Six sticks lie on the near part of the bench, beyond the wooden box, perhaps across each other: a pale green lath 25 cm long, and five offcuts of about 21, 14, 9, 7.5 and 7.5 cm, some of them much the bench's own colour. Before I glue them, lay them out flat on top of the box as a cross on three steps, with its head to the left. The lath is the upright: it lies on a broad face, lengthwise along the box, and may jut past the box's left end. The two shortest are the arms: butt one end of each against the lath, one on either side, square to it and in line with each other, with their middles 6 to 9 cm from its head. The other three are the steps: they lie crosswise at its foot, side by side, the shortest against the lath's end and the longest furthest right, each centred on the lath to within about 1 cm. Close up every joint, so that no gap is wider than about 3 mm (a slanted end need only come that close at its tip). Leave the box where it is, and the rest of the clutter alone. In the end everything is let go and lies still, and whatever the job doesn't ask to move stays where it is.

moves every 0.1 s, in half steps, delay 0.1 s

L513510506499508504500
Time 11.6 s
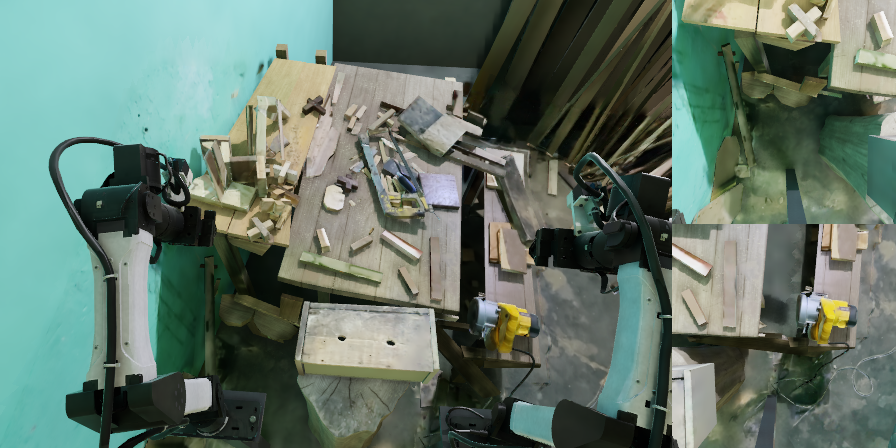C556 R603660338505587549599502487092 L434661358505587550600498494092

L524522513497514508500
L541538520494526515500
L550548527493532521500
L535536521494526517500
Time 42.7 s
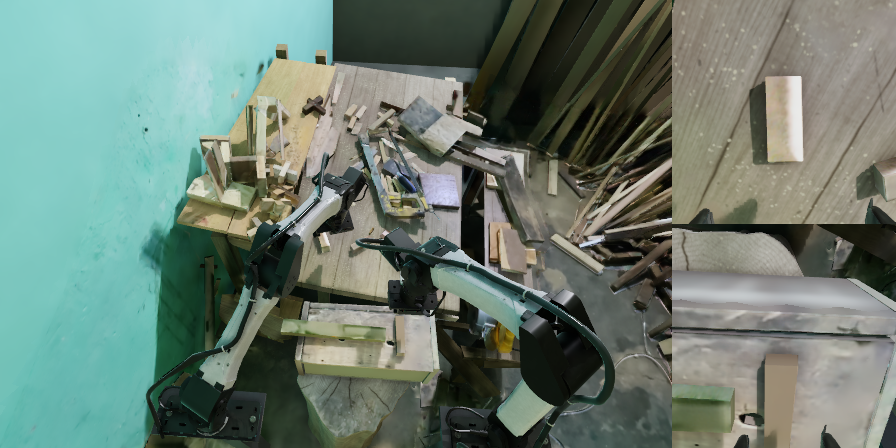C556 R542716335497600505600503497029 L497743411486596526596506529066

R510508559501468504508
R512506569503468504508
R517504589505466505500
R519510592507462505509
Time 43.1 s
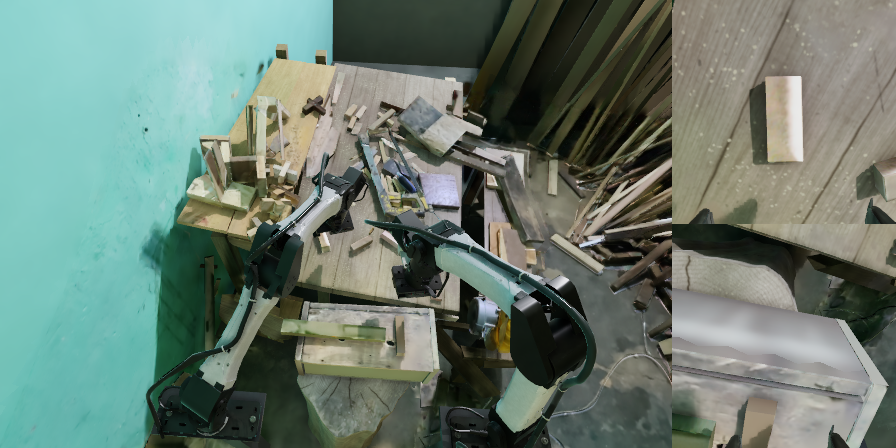C556 R545716345494600505599505511036 L497743411486596526596506529066

R517514593507460507509
R517516591507460507505
R515520593507460507510
R515524593509460507509
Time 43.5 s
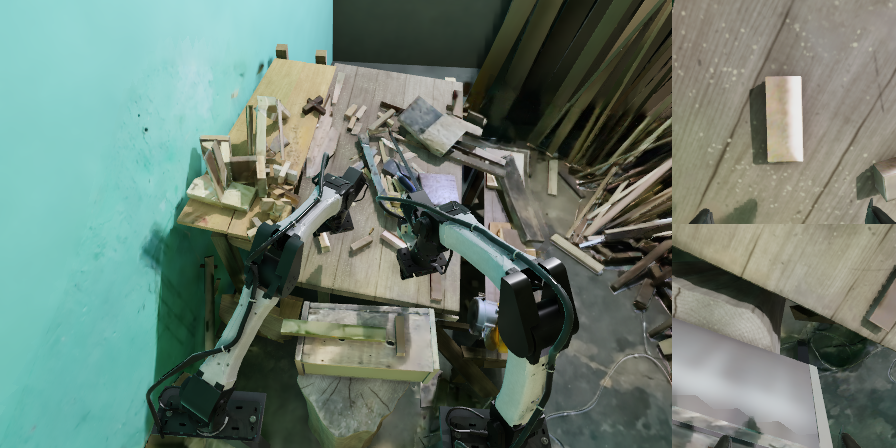C556 R550718359491599506596507528047 L497743411486596526596506529066

R513526591509460507500
R515532589509460507509
R515534589509460507509
R517536589509462507505
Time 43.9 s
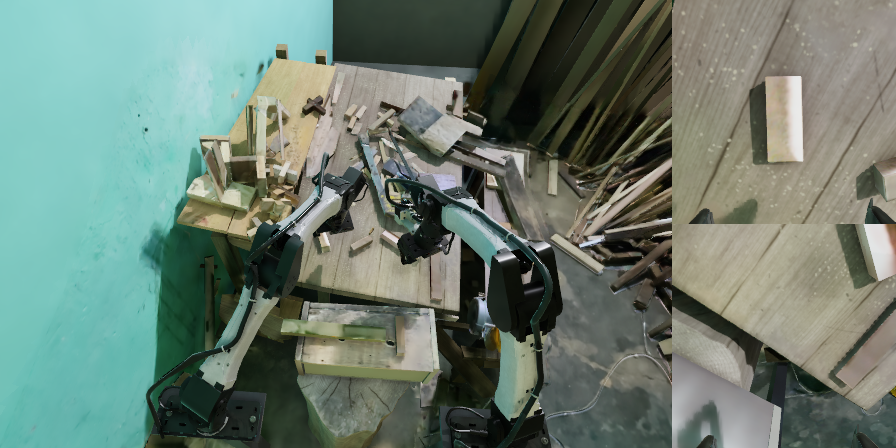C556 R554722373487599509589508545060 L497743411486596526596506529066

R517538589509462507509
R516540587509462507509
R517544578509462507505
R511534551505472505500
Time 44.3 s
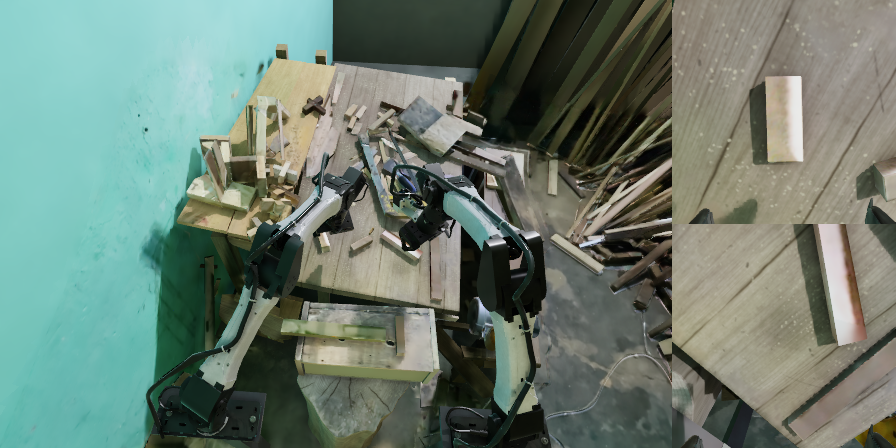C556 R557727388482598512580507560071 L497743411486596526596506529066

R510532543503474506500
R506528544505478505500
R507530548505478505500
R512532539503482504500
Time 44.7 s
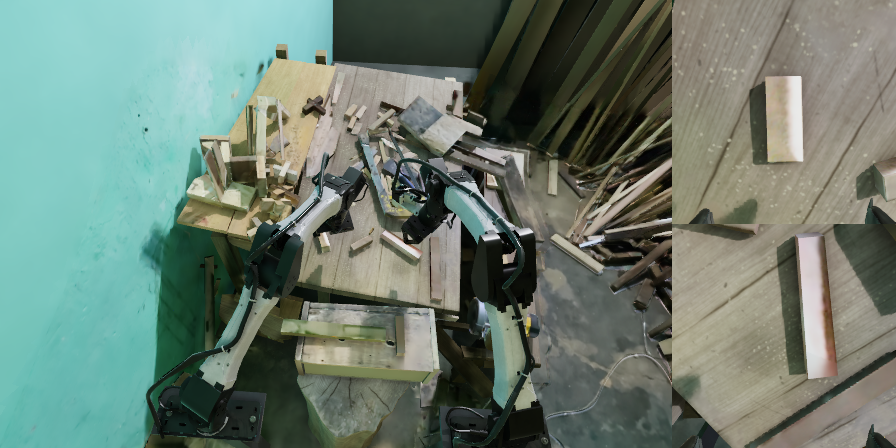C556 R559731396479597513571506570071 L497743411486596526596506529066

R511530533503486504500
R507526523501490504500
R504522518499490504500
R504522518499492504500
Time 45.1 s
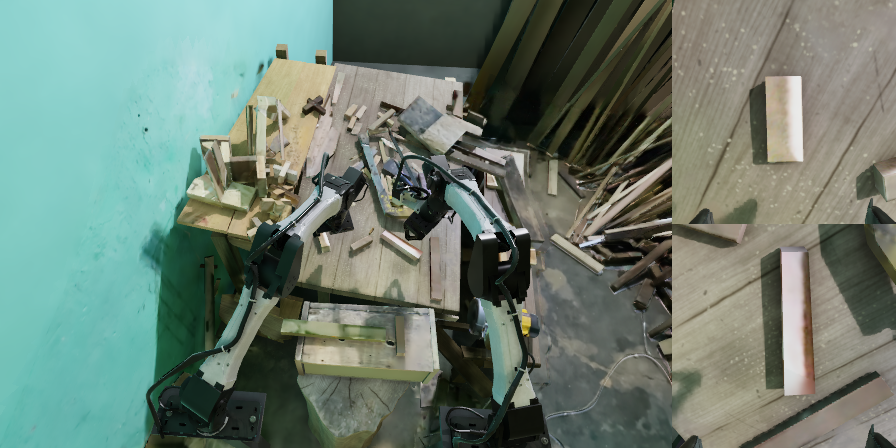C556 R561733401478597513566505575071 L497743411486596526596506529066

R505524520501492504500
R506526517501494504500
R508526517499494504500
R506524511499496504500
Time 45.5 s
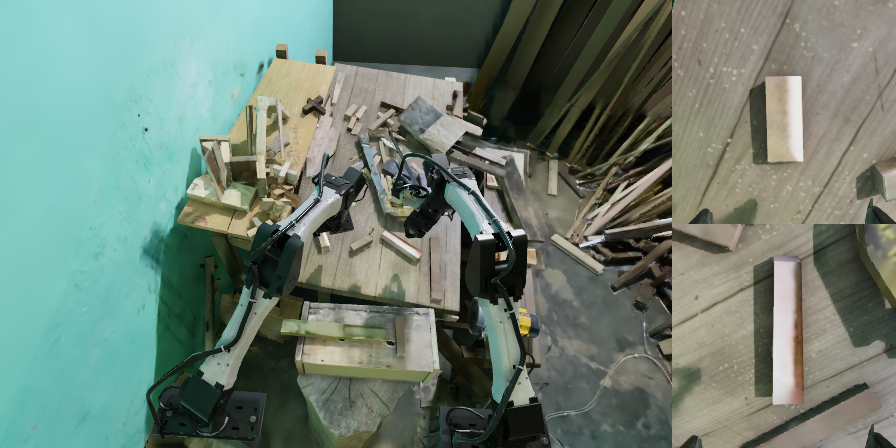C556 R561734403477596514563504577071 L497743411486596526596506529066

R505522507
R503518504
R503518504
R503518504
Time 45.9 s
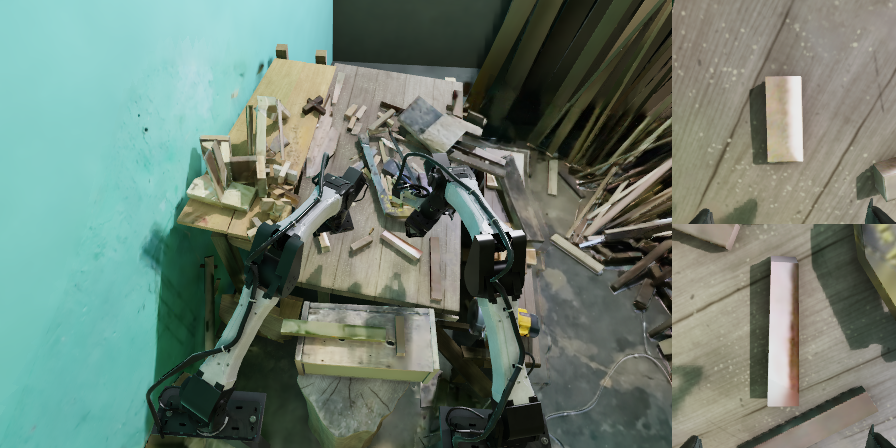C556 R562735404476596514562504578071 L497743411486596526596506529066

R503516504
R503510504
R501502504
R499498504
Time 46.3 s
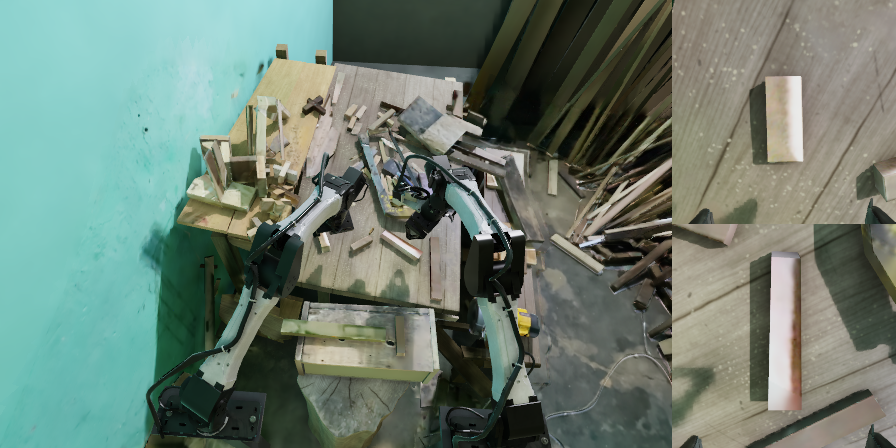C556 R562738404475596512562506578071 L497743411486596526596506529066

R499498504
hold
hold
hold
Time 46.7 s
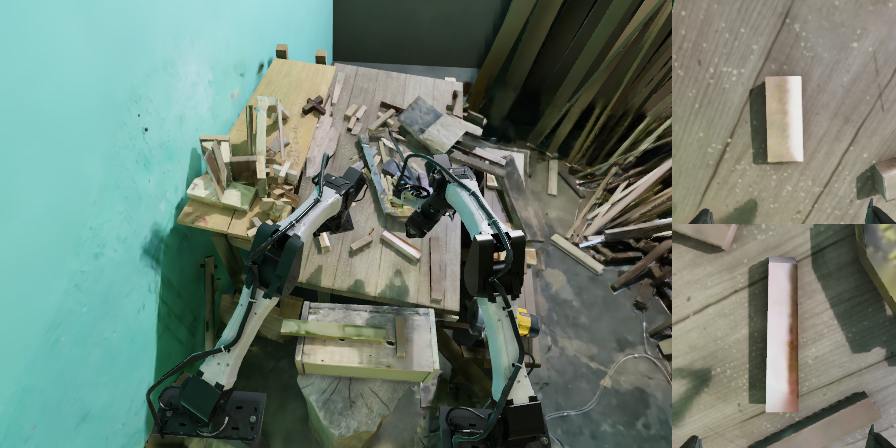C556 R562737405475596513562506578071 L497743411486596526596506529066

hold
hold
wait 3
R494522503
R489544506
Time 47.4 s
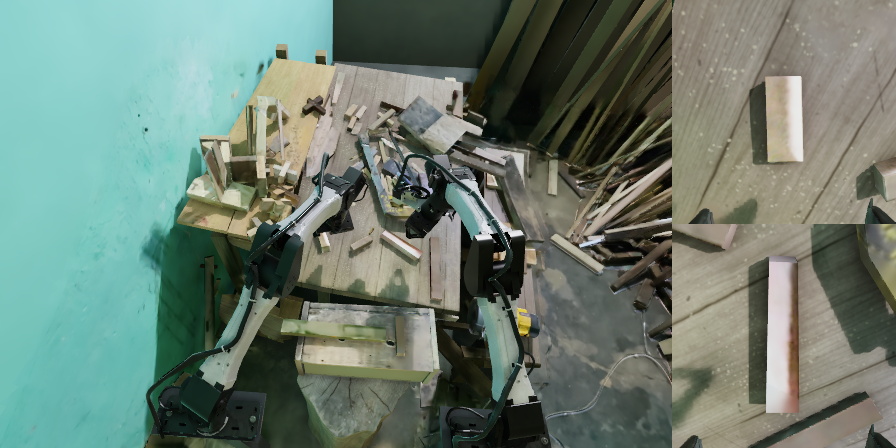C556 R562737405475596513562506578071 L497743411486596526596506529066

R482570503
R477588495494500499500
R477590491492500499500
R476586485490500497500
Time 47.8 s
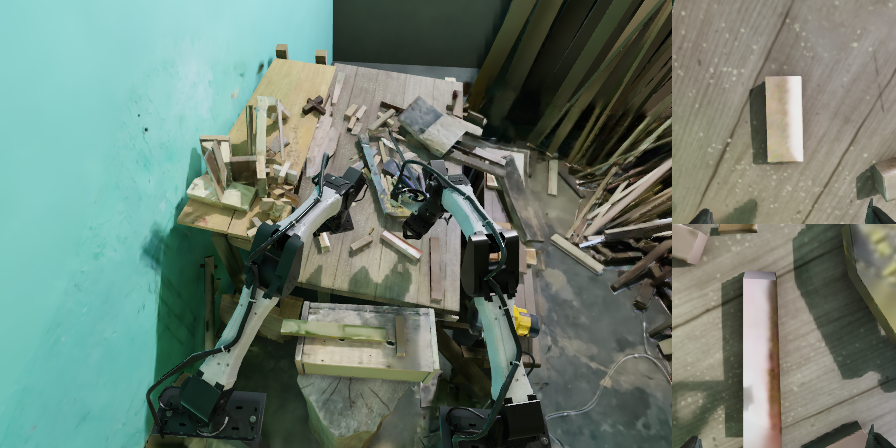C556 R561746409474595517562503578071 L497743411486596526596506529066

R473574484490500497500
R475554491
R478534503
R483520508
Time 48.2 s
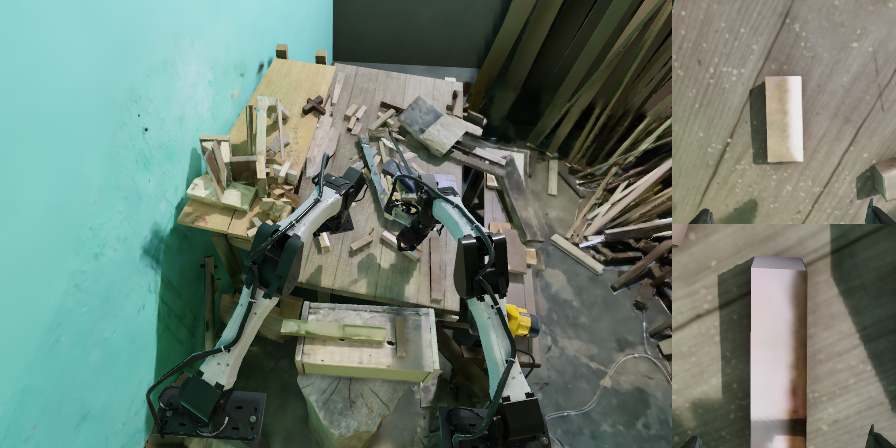C556 R559759407475596511562507578071 L497743411486596526596506529066

R485512506
R486512502
R484514500
R484516500
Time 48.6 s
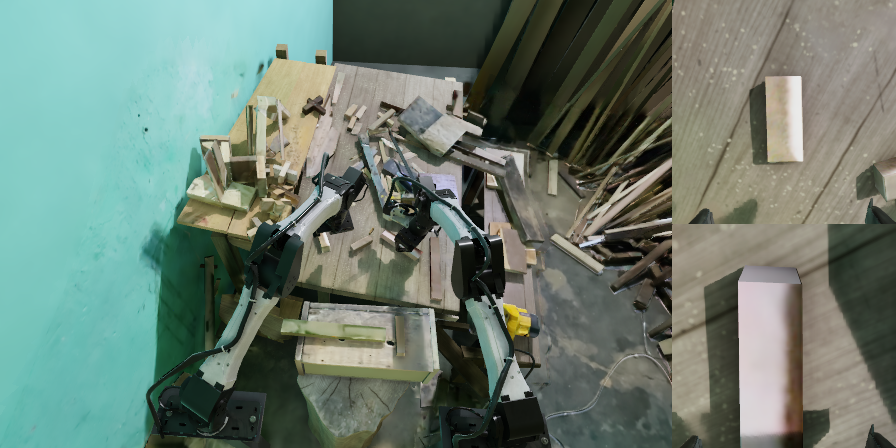C556 R558762408474596512562506578071 L497743411486596526596506529066

R484518500
R484516500
R486510498
R488504498
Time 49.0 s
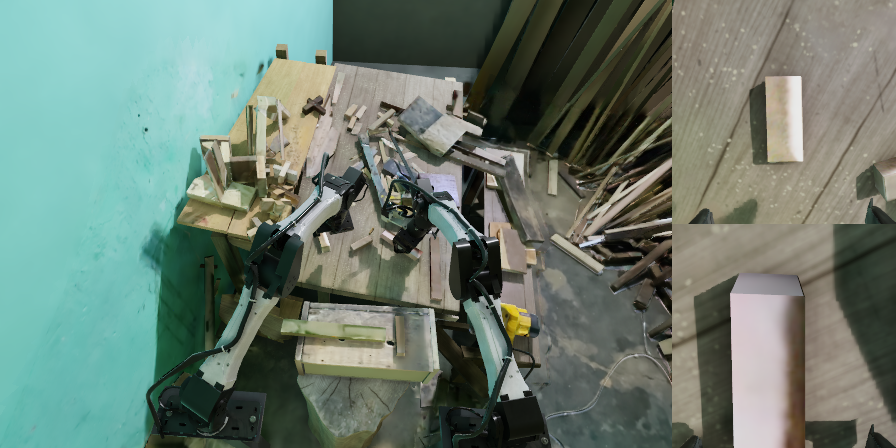C556 R557765409474596512562507578071 L497743411486596526596506529066

R488500498
R490500497
R490500497
R490500497
R492500497
R496500499
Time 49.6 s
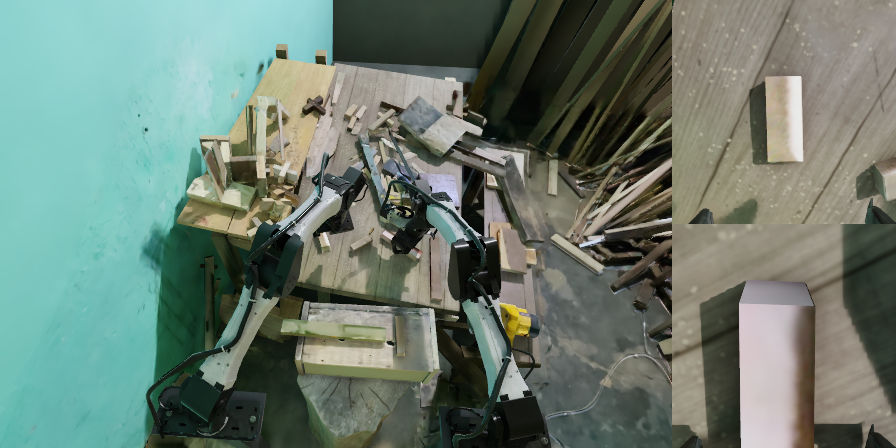C556 R556765408474596512562506578071 L497743411486596526596506529066

hold
hold
hold
hold
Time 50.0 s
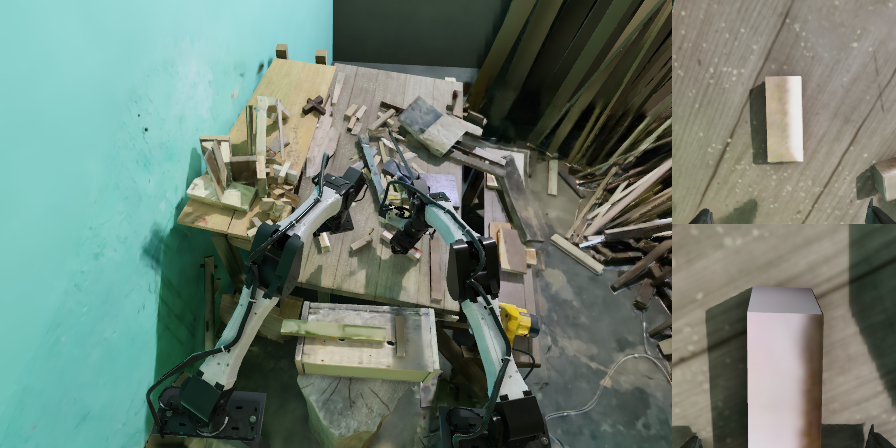C556 R556765408475596512562506578071 L497743411486596526596506529066

hold
R502500500500500500460
R502500500500500500460
R502500500500500500462
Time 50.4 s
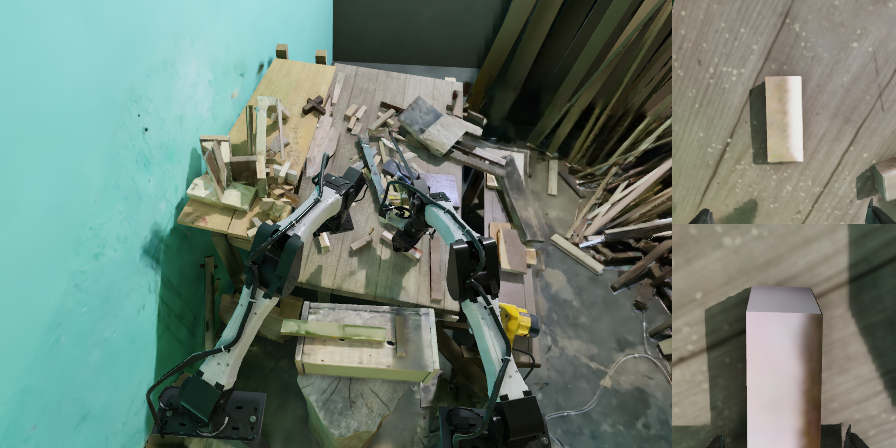C556 R556765408475596513562506578041 L497743411486596526596506529066

R502500500500500500480
R502500500500500500486
R502500500500500500486
R500500498500500500486
R500476498502500502490
R500452498504500501490
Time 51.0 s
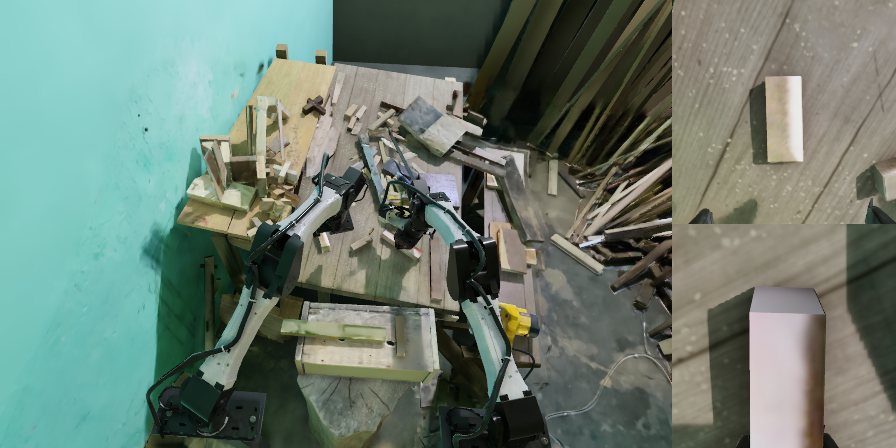C556 R556765408475596513562506578028 L497743411486596526596506529066

R499424496506502503490
R498396500510502503490
R495374511517504504490
R494368499515510504490
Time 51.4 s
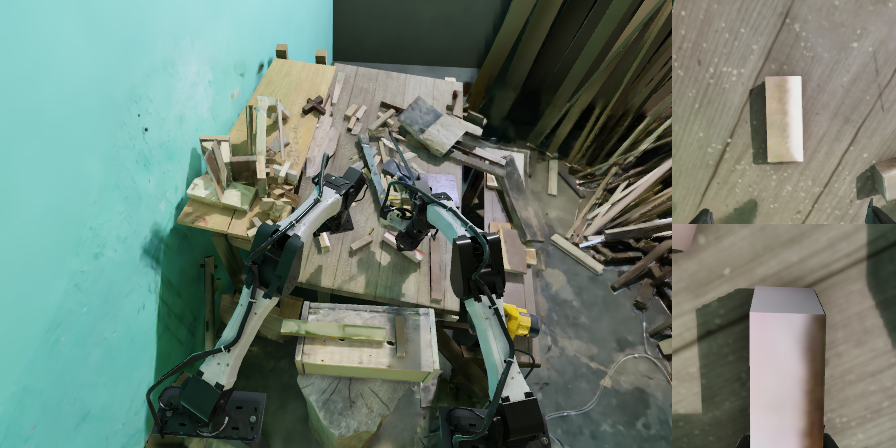C556 R556761405475596512563506578028 L497743411486596526596506529066

R495376478510518503490
R496388458504522501490
R494418471504518501490
R491424467504520501490
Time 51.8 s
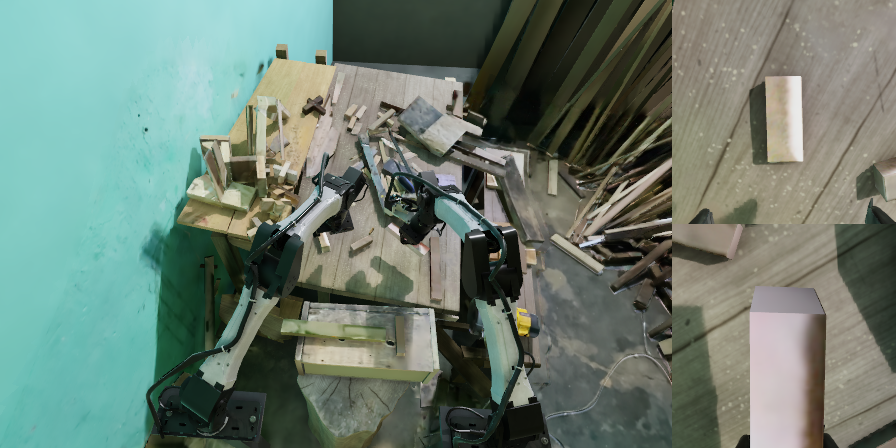C556 R556746401476596517568504573028 L497743411486596526596506529066

R492424457502524500490
R494414440498528498490
R491420465504522499490
R493420463504522501490
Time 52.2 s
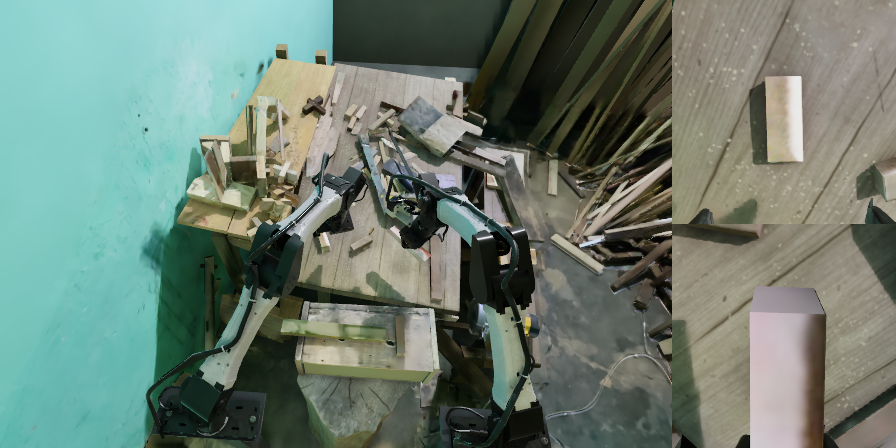C556 R555738393479596517576505565028 L497743411486596526596506529066

R497428448500526500490
R497426434500530498490
R494432454502522500490
R495436450504524499490
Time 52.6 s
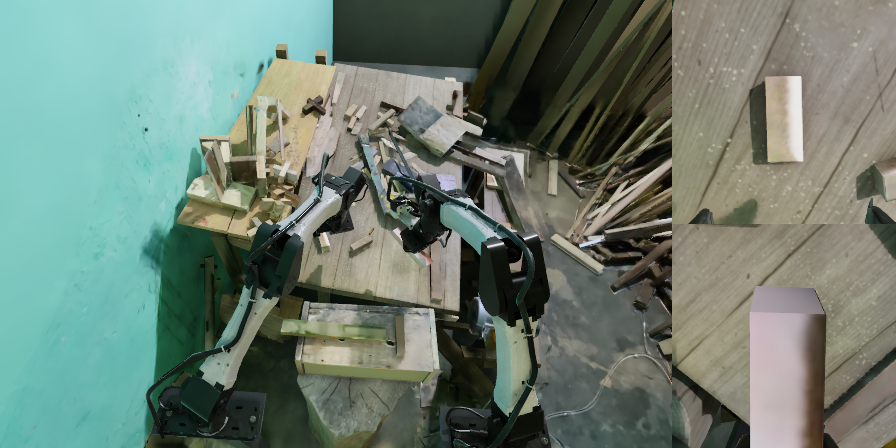C556 R554730385482597518583505556028 L497743411486596526596506529066

R499444437502528500490
R499444421500532498490
R495448450504524499490
R497452450504526499490
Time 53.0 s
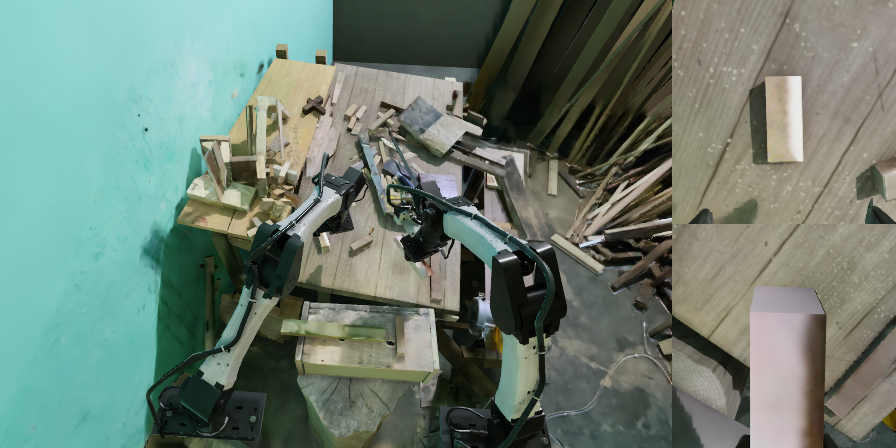C556 R553724374485597518589505546028 L497743411486596526596506529066

R501462433502530500490
R500464417500532498490
R496464444504526499490
R498468446504526499490
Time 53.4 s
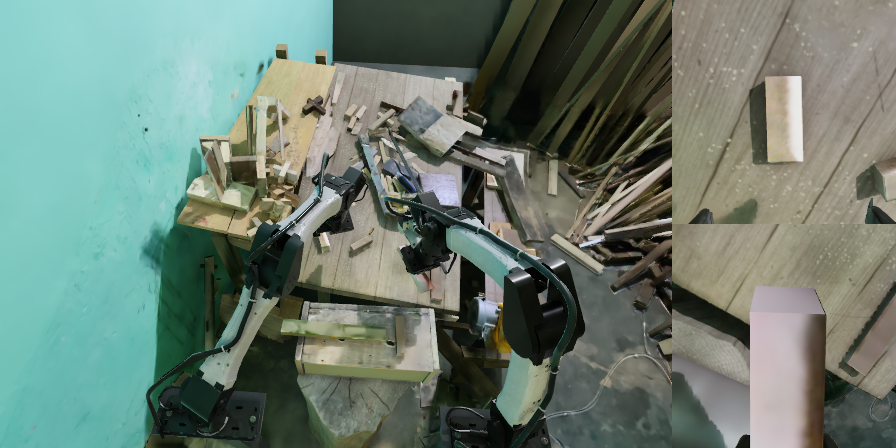C556 R552721363488598519594505534028 L497743411486596526596506529066

R503480433502530498490
R502482417502532498490
R500478443506526499490
R500480445506526499490 L498510502
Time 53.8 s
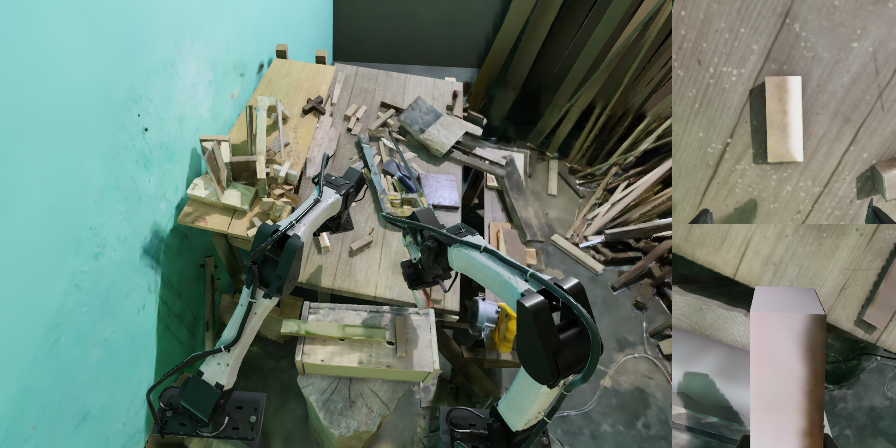C556 R551719351492598518597504523028 L497743411486596526596506529066

R503486437506530499490 L497520506
R503492419504532499490 L493532507
R502488445506526499490 L490532503
R503490447506528499490 L484548504
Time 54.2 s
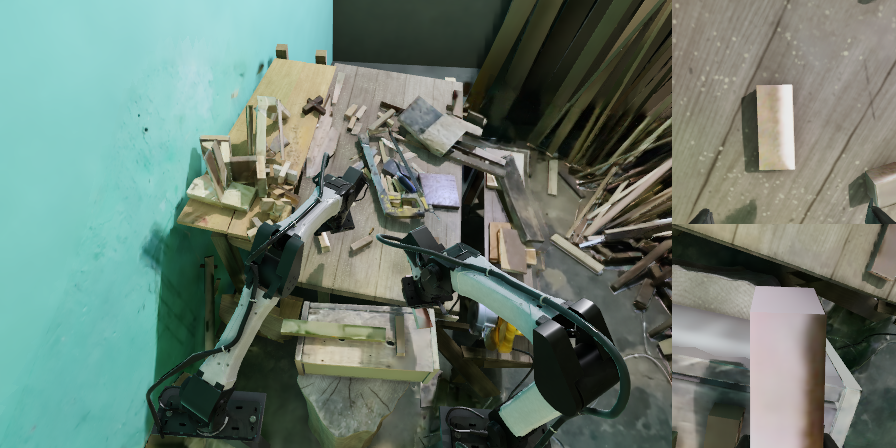C556 R550719340495598519599503511028 L498744412487595528596505529066

R503496437504530497490 L483560508
R503498423504532497490 L479568511
R506494445504526499490 L480556505494500503500
R511512464504522499490 L482548503494500503500
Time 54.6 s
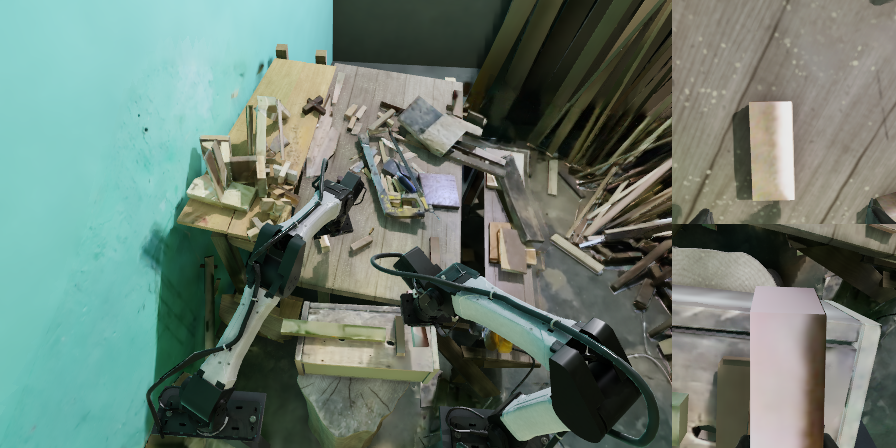C556 R548719330498598520600502500028 L497751414487595527595505530066

R511528476504518497490 L487540506
R509534479504512497490 L487538508
R508528483504510497490 L487534508
R508522487504508497490 L489528510
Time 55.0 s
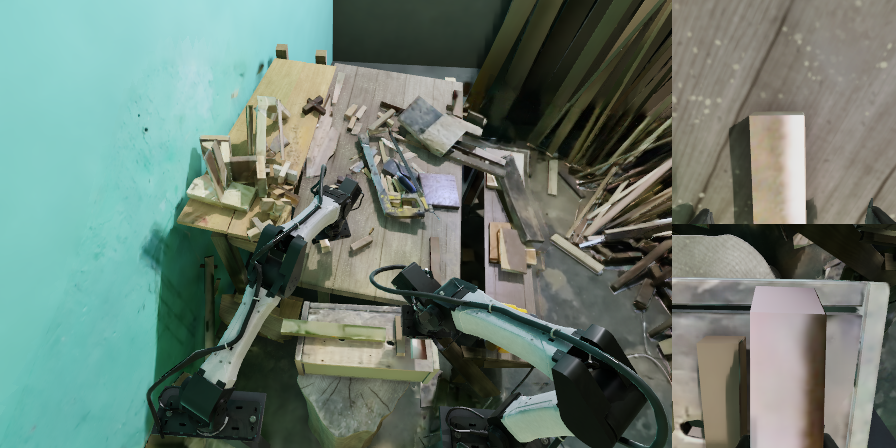C556 R548724325499598521600503493028 L496757414486596526595506530066

R507514491504506497490 L491520507
R505512495504504497490 L493518507
R506512497 L495512511
R506514497 L496510513
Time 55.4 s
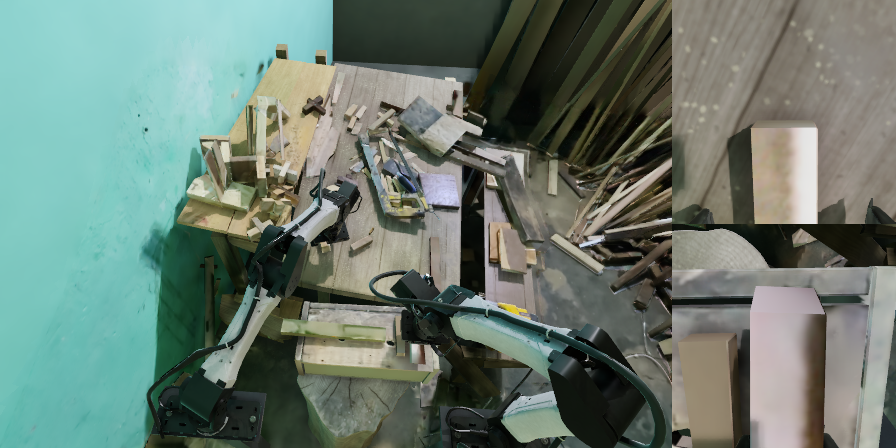C556 R548727324499598521599503490028 L495761414485596525595507530066

R508518497 L494514513
R508520497 L494514513
R508516497501500494490 L496508515
R508510497501500494490 L498500514
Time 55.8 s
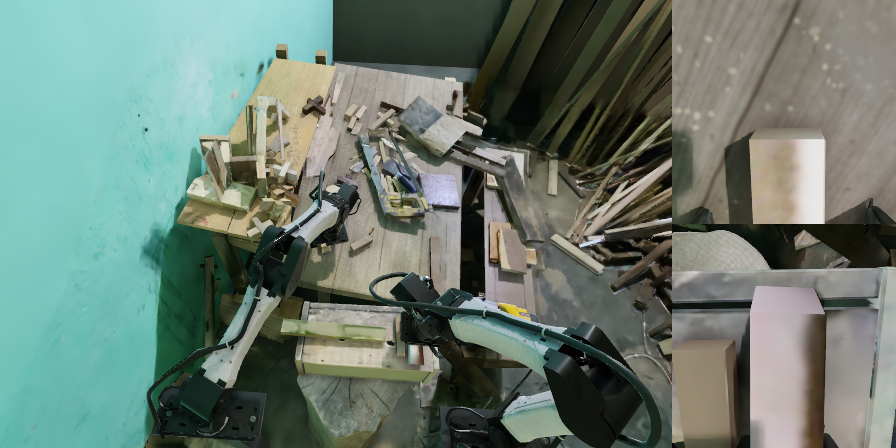C556 R548729324499598522599504490028 L494763414485596524595508530066

R508504497 L500496514
R508502497 L500496512
R508502497 L500496512
R506502497 L500498512
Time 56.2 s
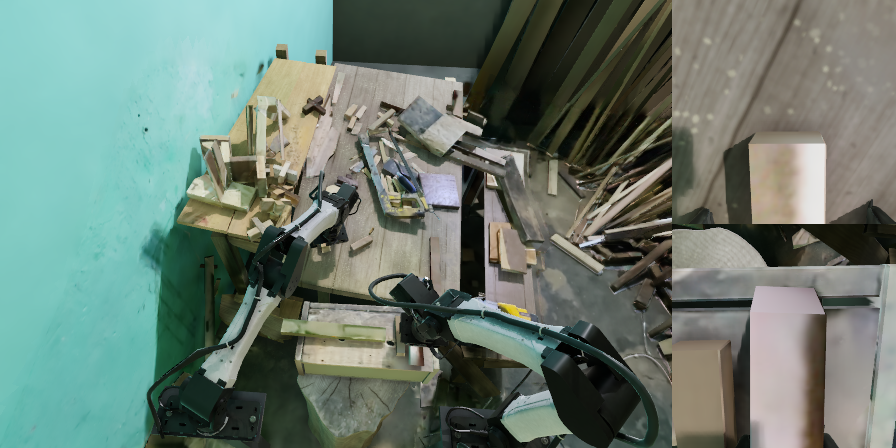C556 R548730324499598522599503490028 L494763414485596524595507530066

R506502499 L497498510
R504500499 L497500506
hold
hold
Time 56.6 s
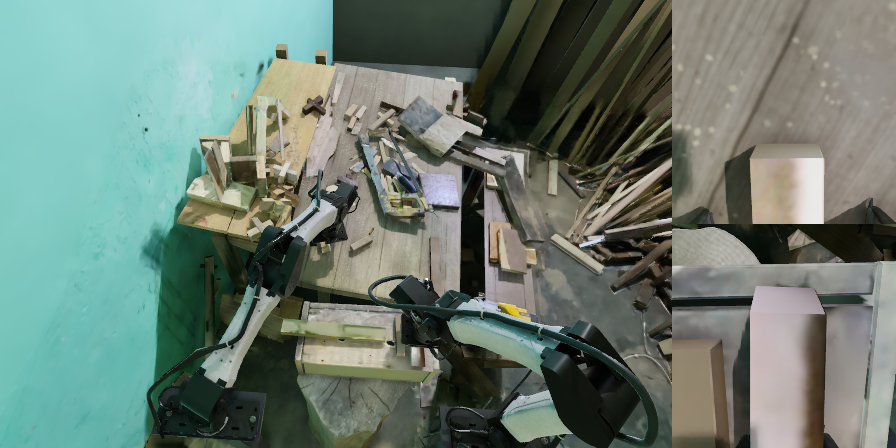C556 R549730324501597523599501490028 L494763416486596525595506530066

hold
hold
R500500500498500500514 L502500500500500500460
R500500500500500500509 L502498500500500500460
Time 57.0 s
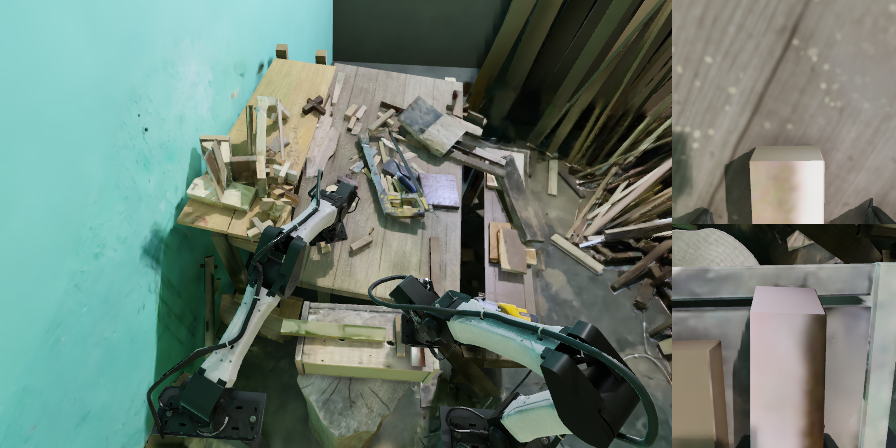C556 R549730324501597523599501490029 L494763416486596525595506529056

R500500500500500500505 L502498500500500500465
L502500498500500500483
L500500498500500500485
L500500498500500500485
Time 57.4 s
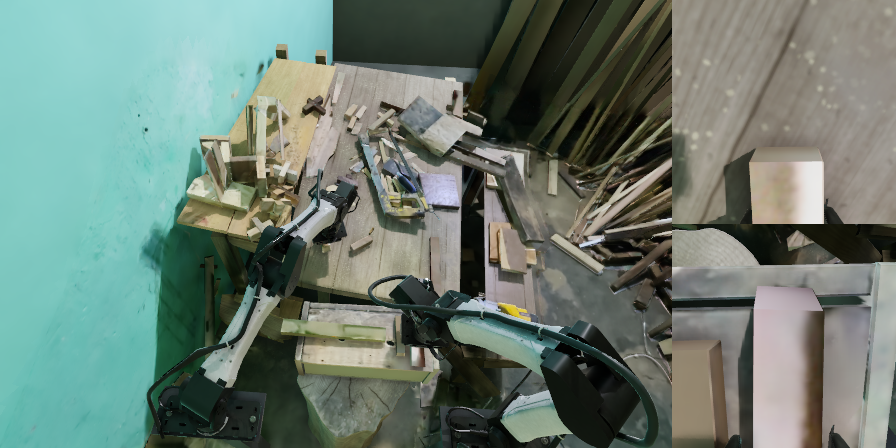C556 R549730324501597523599501490036 L494763416486596526595506529026

L499500496500500500485
R499476494 L499478496
R499452490 L499454494502500500490
R506420513501500504500 L499412492508502497490
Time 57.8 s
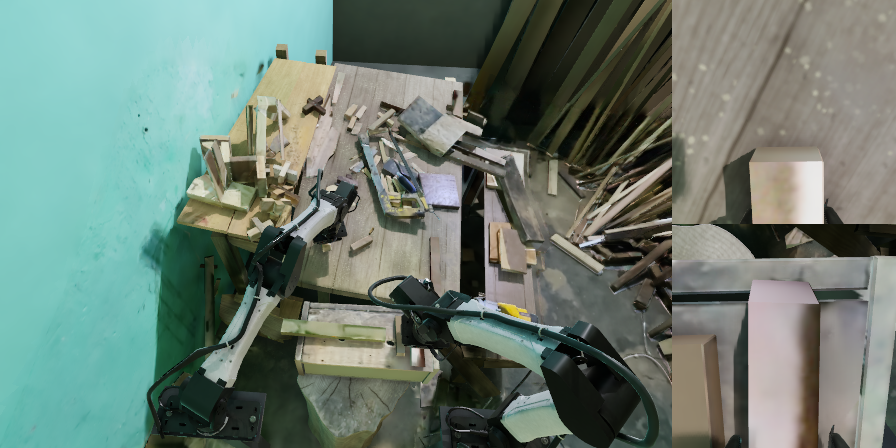C556 R550730322503598520599499490036 L494763417487595527595505529026

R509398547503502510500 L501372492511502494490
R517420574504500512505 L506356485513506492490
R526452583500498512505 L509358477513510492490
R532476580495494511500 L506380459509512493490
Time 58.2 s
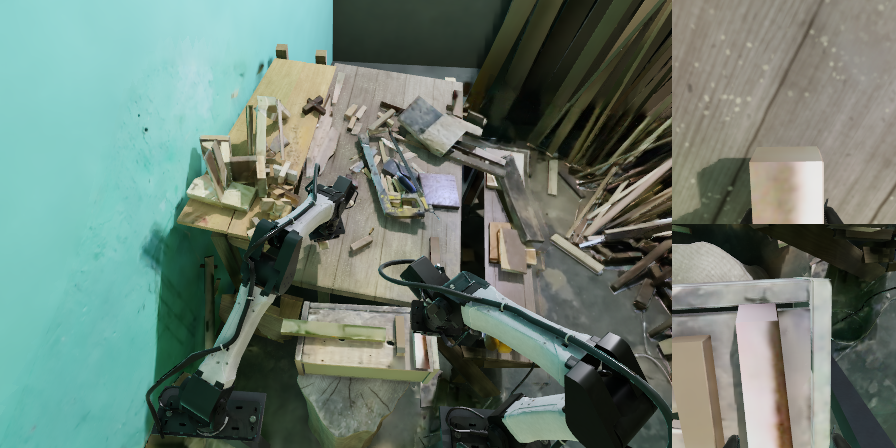C556 R554718327503598520599500486039 L492751413487595527596505529019

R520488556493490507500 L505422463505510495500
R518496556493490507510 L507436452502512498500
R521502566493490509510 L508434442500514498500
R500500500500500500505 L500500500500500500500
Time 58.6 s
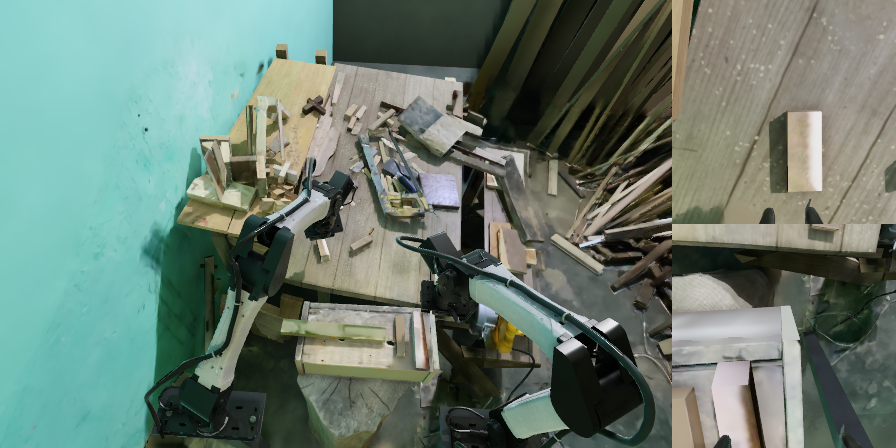C556 R560717337501599516599501485047 L491742406489596527597504525011

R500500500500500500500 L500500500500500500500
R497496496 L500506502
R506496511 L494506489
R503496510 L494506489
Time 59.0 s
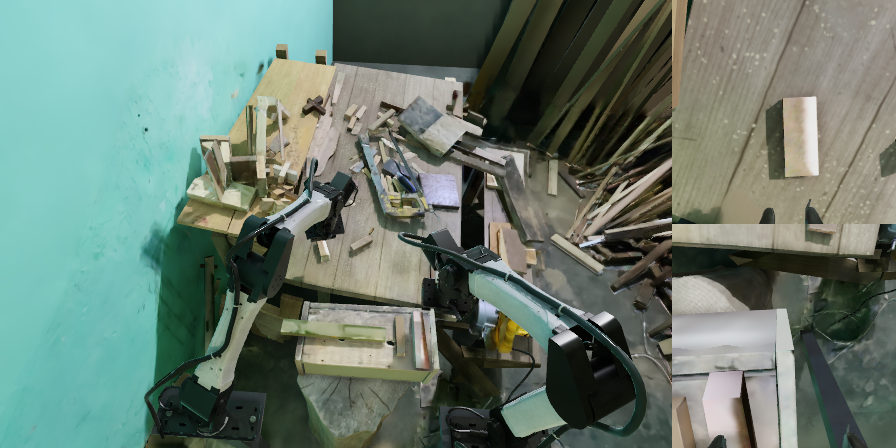C556 R560718337502599515599500486049 L493741406490595528597503523011

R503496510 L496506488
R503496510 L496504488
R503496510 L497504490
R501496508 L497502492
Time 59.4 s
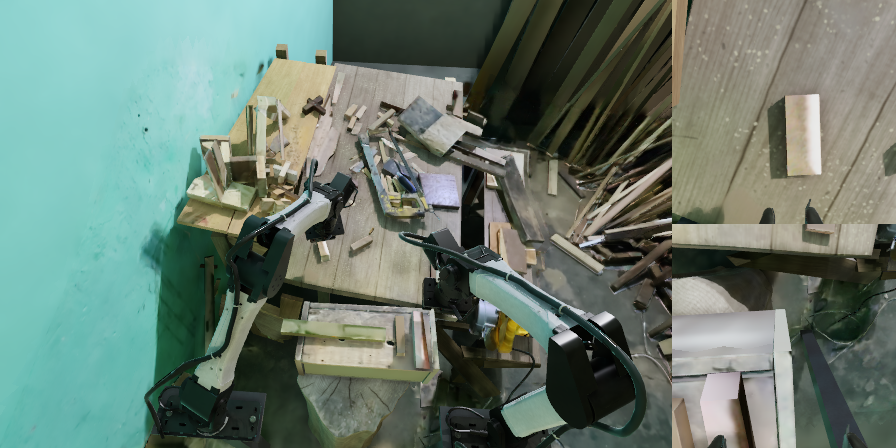C556 R561718337502599515599500486049 L492742405490596527597504523011

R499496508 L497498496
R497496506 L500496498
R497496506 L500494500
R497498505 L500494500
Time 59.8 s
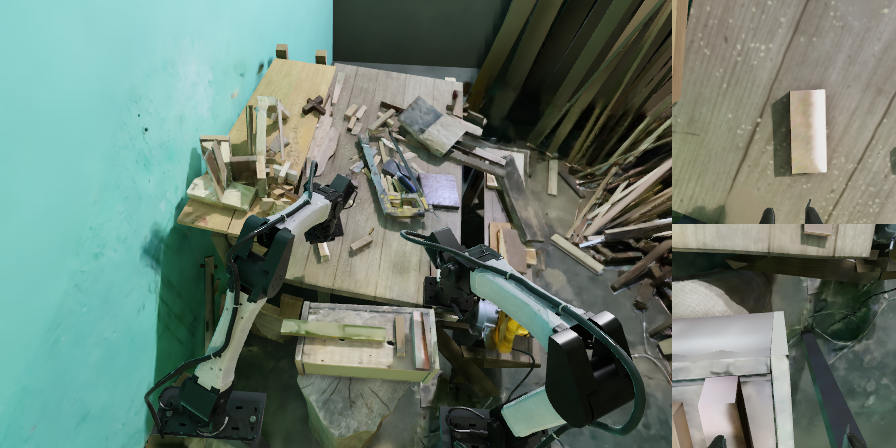C556 R561718338502599515599501485049 L492742404489596526597505523011

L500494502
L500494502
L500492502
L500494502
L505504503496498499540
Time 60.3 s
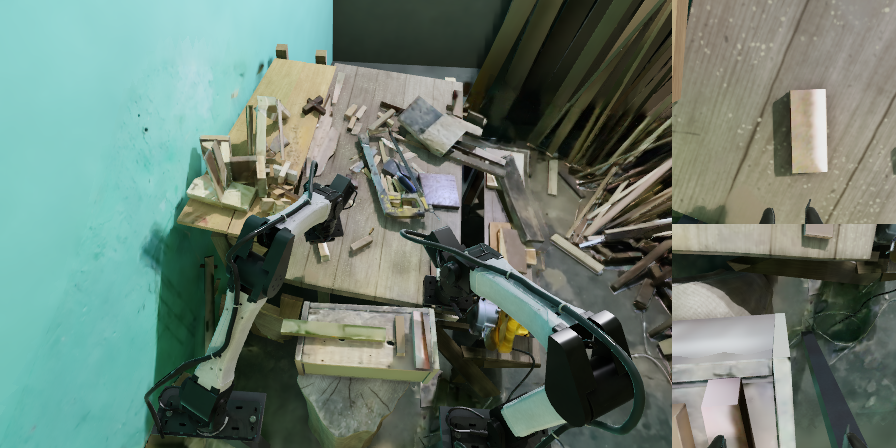C556 R561718338502599515599501485049 L492743404489596526597505523011

L506516503490496497540
L514544514485494494537
L519576518482494490519
L510586511481494493509
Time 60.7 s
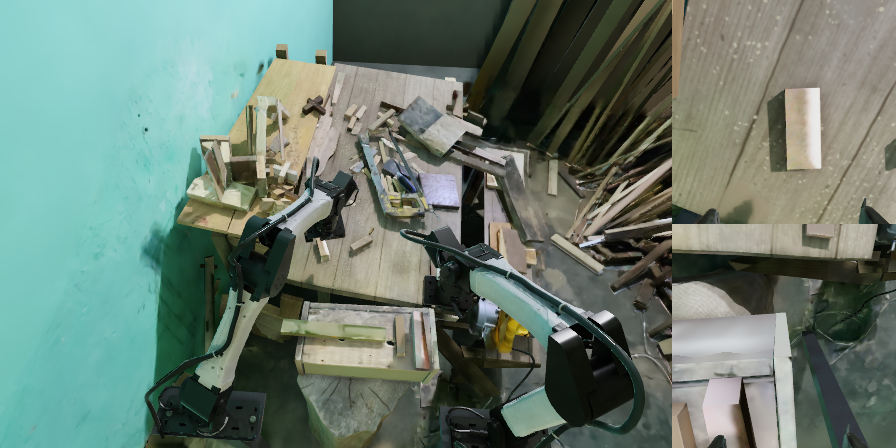C556 R561718338501599515599501485049 L493743405489597523597505524064

L501582508485494494500
L500562514493496495500
L502552514499496494500
L502546514
